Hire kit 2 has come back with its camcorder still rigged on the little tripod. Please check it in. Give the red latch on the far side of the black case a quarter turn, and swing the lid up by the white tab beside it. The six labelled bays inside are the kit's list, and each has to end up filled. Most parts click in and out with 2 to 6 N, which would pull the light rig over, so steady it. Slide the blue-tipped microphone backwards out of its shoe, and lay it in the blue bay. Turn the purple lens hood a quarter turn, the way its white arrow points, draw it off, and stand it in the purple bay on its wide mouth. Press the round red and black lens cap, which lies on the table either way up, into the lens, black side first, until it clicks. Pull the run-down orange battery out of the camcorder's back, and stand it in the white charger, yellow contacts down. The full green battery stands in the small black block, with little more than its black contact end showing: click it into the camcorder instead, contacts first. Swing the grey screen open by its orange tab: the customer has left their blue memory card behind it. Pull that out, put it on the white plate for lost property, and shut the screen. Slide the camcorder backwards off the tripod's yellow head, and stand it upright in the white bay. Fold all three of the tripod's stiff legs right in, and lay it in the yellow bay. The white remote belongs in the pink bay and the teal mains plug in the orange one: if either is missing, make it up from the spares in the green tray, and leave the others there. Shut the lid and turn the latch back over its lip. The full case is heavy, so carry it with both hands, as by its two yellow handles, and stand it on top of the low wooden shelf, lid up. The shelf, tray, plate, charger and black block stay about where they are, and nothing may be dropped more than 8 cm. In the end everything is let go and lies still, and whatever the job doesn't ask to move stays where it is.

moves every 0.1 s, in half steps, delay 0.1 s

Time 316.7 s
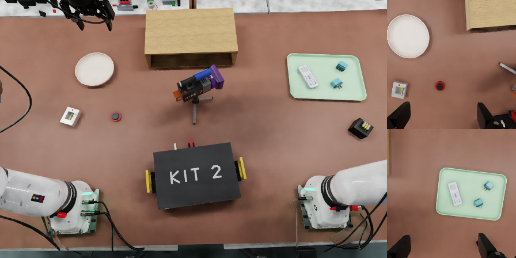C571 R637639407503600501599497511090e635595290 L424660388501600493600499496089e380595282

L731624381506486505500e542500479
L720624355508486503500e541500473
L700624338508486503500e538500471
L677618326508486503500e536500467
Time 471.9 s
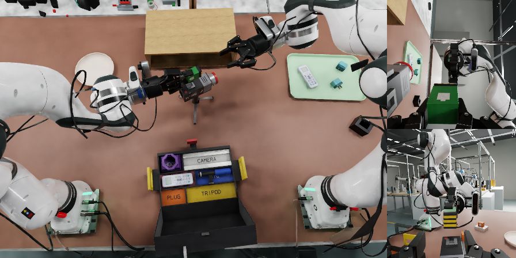C571 R527686381411501455455501589056e623615323 L498688366595500533499400502039e389596282

R525580528504496498500 L420504457507500500490
R523580526504494498500 L420506460507498497490
R516582522506494499500 L421508463507498497490
R513584519506494499500 L424512465508498499490
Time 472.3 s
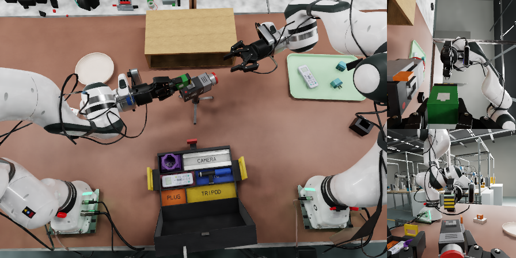C571 R532697384411502455455501589056e624620328 L488692360595500532500400502039e385595279

R506586516504494501500 L425514468507498500490
R501590513503496500500 L425514471507498500490
R493590510 L427518475508498499490
R489592509504496498500 L430522477508498499490
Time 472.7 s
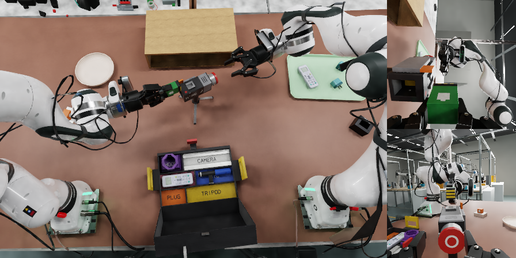C571 R534707385411503455455501589056e624626332 L478698356595501532500400503039e383595279

R483594507505496496500 L437530482508498499490
R475594504506496495500 L444542485506498499490
R474572506506496495500 L463532493506498499490
R469568502508496496500 L477542498506498499490
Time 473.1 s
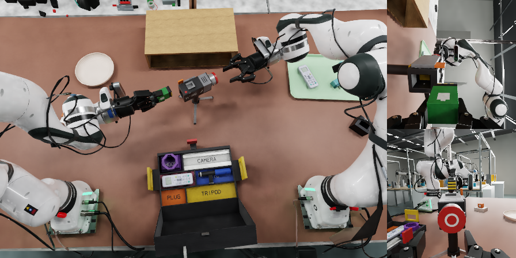C571 R533718384411503455455502589056e623632336 L469703353595500532499400502039e382595281

R469562502508496496500 L489544502507498500490
R472562502508498496500 L492546501506498502490
R476550502505498496500 L494536505506498502490
R476548502505498496500 L499528509506498502490
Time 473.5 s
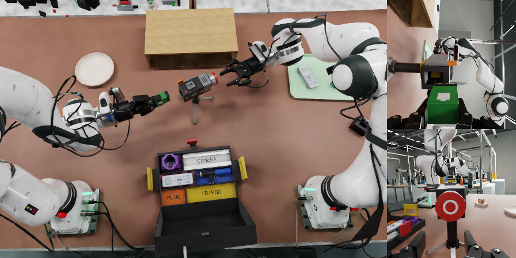C571 R531725383411504454454501589056e621635337 L468710351595500532500400503039e385597287

R476542505505498496500 L502522511507498500490
R476540505507498497500 L505518514507498500490
R475540504506498499500 L506520512507496500490
R475540504 L508520513507496500490
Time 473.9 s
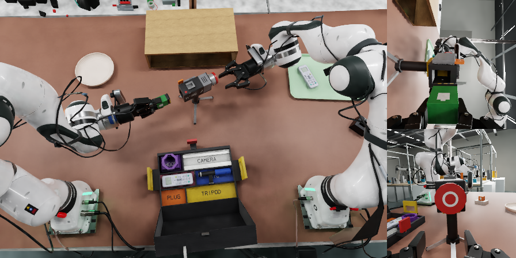C571 R530727382411505454454501589056e620637338 L468712350595500532499400503039e387599290

R475540504 L509520511507496500490
R476540505 L511520513509496501490
R478536506 L511516513509496501490
R480530508 L508510513507496500490
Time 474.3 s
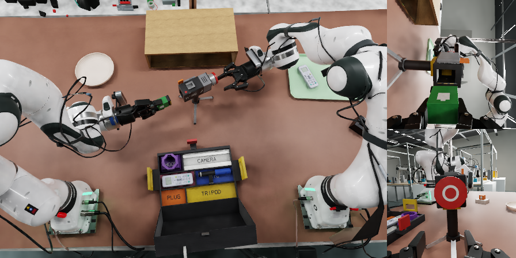C571 R529730381411505454454501589056e620638339 L469715350595500531499400503039e388600293

R481524509 L507506515507494500490
R483522510 L505502514507494500490
R483520510 L504500515506494502490
R485518507 L504500515506494502490
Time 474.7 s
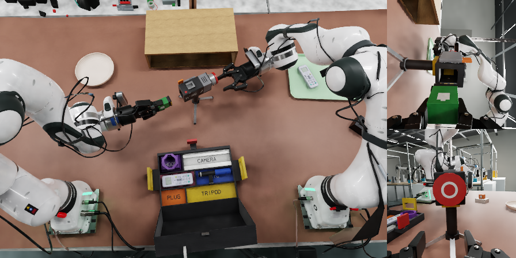C571 R528731382411505454454501589056e619639339 L469716350595500531499400503039e389601294

R490514503 L505500514506494502490
R497510500 L504502508
L506504502
L503504500
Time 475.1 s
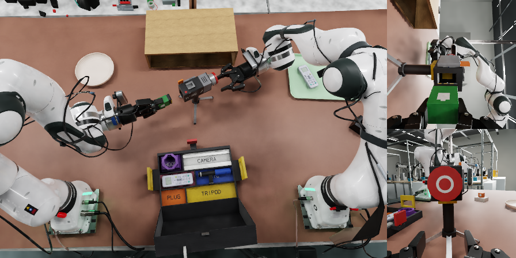C571 R526734383412506454454500589056e619641340 L469715352594499533500400500039e389601294

R503496500
R503496500
R503496500 L496500502
R501496498 L496500502
R501496498
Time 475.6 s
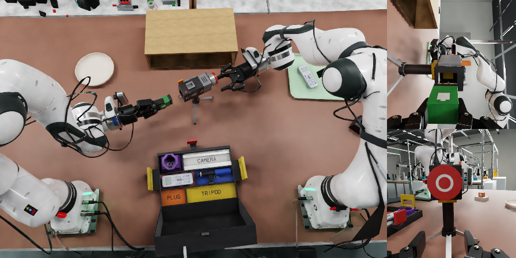C571 R526734383412506453453499588056e619642340 L470716351594500533500400500039e390601294

R501496498
R501496498
R501496498
R501496498
R483498490 L510498503
R462500480 L520498507
R444502472 L529498514
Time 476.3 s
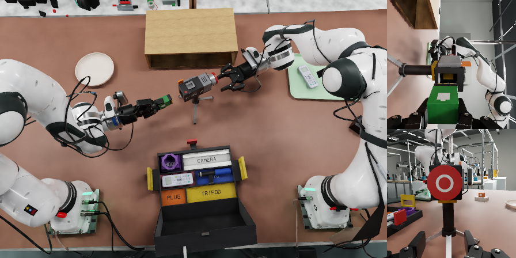C571 R525734382412506453453499588056e618642340 L470716352594500534500400499039e390601294

R435506468 L534498517
R434510465 L537500517
R436510466 L539502518
R441508470 L528504513
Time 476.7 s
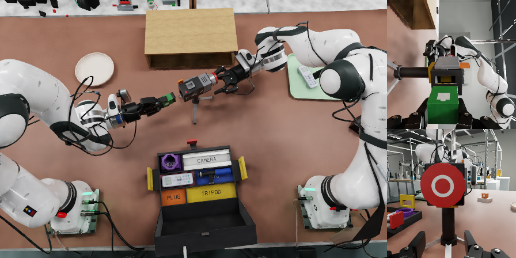C571 R517734378413507451451498587056e615642339 L474715354594500533500400498039e391602294

R441506472496506499500 L519504508
R443506474496506499500 L511504505
R446506476497506500500 L505504504
R457506481497506500500 L505502504
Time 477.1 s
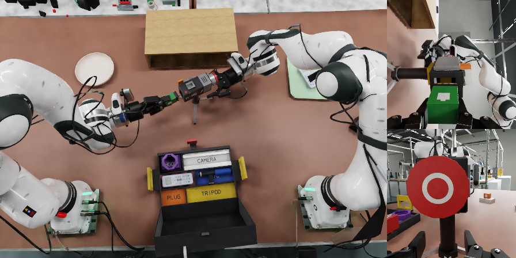C571 R509735374413508451451499587056e612642338 L476715355594500533500400497039e393602294

R463506483497506500500 L505502504
R468506487497506500500 L505502504
R471506489496508499500 L502502504
R473508490494508501500
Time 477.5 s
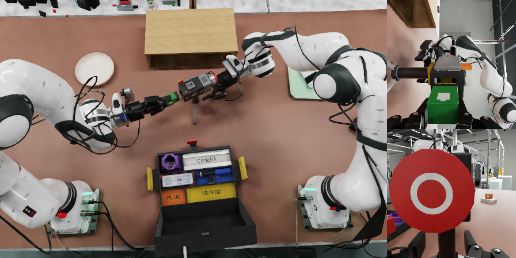C571 R504735371413508451450498587056e610642337 L477715355594500533500400499039e393602294

R475508490494506501500 L498500503
R475508490496506502500 L496500502
R474508491497506500500 L496500502
R473508493497506500500 L496498502
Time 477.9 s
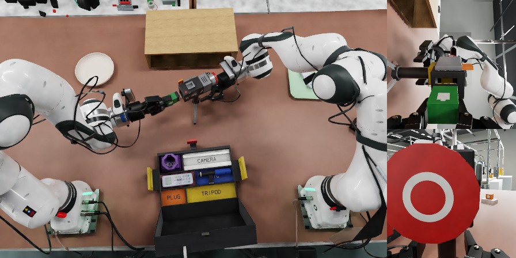C571 R502735369413508451450499587056e609642337 L477716355594500533500400500039e393602295

R479508495497506500500
R484508498496508502500
R487506501496508502500
R489506502496508502500
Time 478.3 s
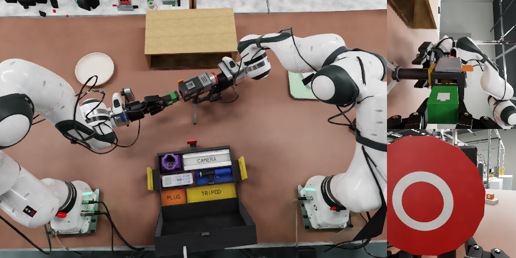C571 R500735369413508451450499587056e608642337 L477716355594500534500400500039e393602295

R490508500496506502500
R490508500497506500500
R494508498497504500460
R494506498499504502460
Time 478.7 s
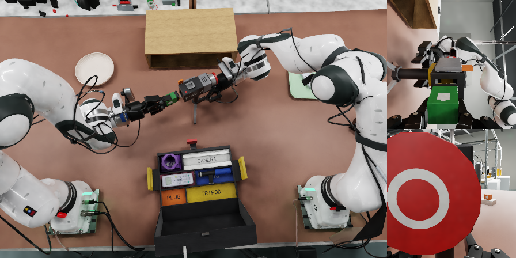C571 R499735369412507452452500588056e608642337 L477716355594500534500400500039e393602295

R498502499500502500460
R500500500500500500461
R502500501500500500474
R502500501500500500474
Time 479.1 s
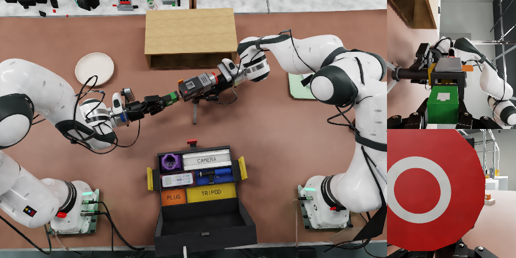C571 R499736368412506453453500588027e607642337 L477716355594500534500400500039e393602295

R502500501500500500474
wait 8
L504500501
L508500503
L513500507
L516500509
L515500511
L515502511
L511506508
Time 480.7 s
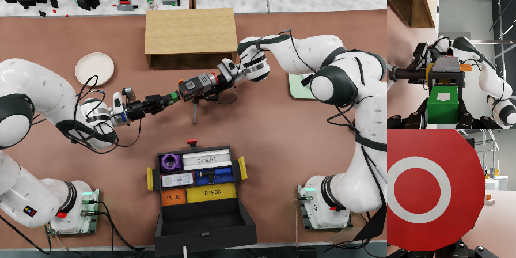C571 R499736368412506453453500588027e607642337 L478715356594499533499400499039e393602295

L510508507
L509508509
L507510507
L507510507
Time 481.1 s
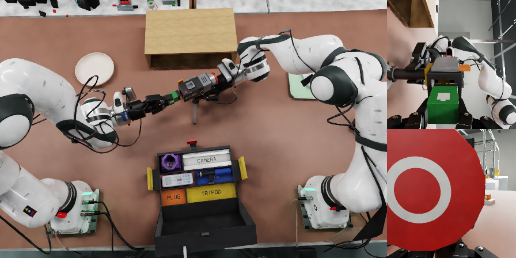C571 R499736368412506453453500588027e607642337 L478714356594499533499400499039e393602295

L507508507
L506508505
L505508504
L503506502
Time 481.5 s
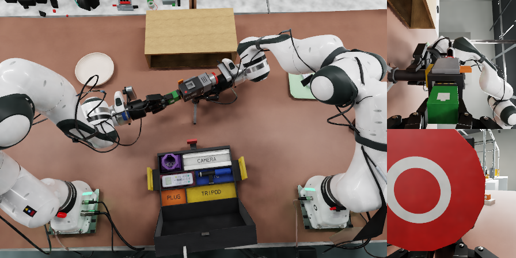C571 R499736368412506453453500588027e607642337 L479715356594500533500400499039e393603295

L503504500
hold
hold
hold
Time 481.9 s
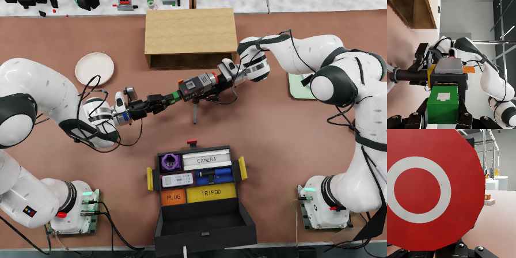C571 R499736369412506453453500588027e608642337 L479716356594500533500400500039e394603295

hold
L497498500
L497498500
L497496500
L497498500
L499496502
L500496500
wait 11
L500498500
L502498501
L504498501
L506498502
L508498503
L509500504
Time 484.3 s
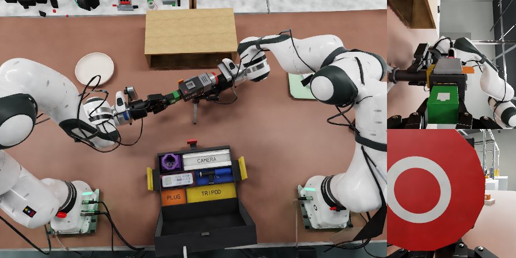C571 R499736369412506453453500588027e608642337 L480715357594500533500400500039e394603295

L513502507
L516504509
L521504512
L527506517
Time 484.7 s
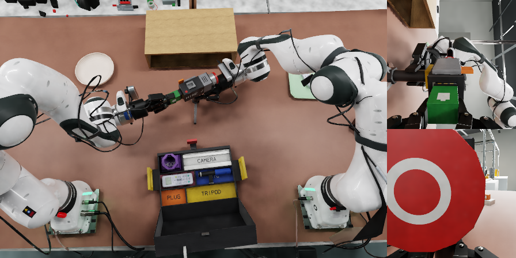C571 R499736369412506453453500588027e608642337 L481715357594499533500400500039e394603295

L532506518
R495500496 L535504520
R494500495 L535504520
R494500495 L536502521
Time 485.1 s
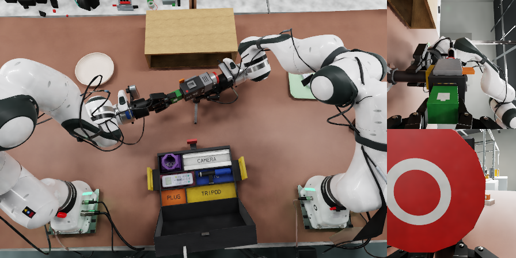C571 R500736369412506453453500588027e608642337 L482715358594501534501400500039e395603295

R494500495 L536502521
R494500495 L535502520
R495500496 L530502517
R495500496 L524502515
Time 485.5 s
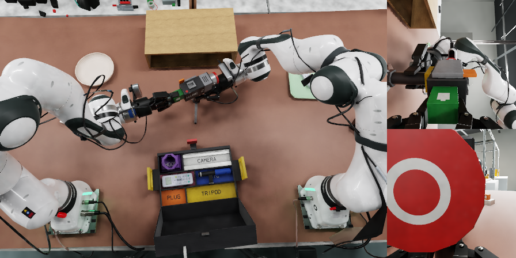C571 R500736369412506453453500588027e608642337 L485715359594501533501400500039e396604295

R495500496 L521502512
R495500496 L517502510
R497500498 L516502512
R497500498 L516502512
L515502511
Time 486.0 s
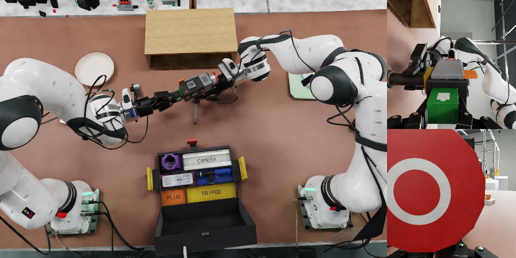C571 R499736369412506453453500588027e607642337 L486715360594501533501400500039e397604296

L513500509
L505500506
L504500505
L504500505
L504500505
L504500505
L504500505
L504500505
L504500505
L504500505
L504500505
L500500503501500498523
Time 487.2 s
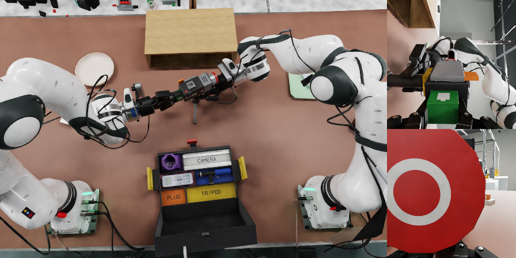C571 R499736369412507453453500588027e607642336 L487715360594500533500400500039e397605296

L496500502501500498523
L496500502501500498523
L494504501500500500515
L491512499
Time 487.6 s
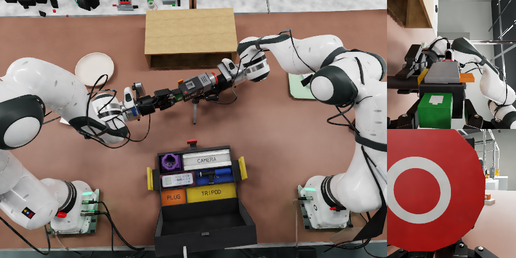C571 R499736368412507453453500588027e607642336 L488714361594499533499400499060e397605296

L490514497
L469514488
L449514475
L432512471501500508500
L420508467504500515500
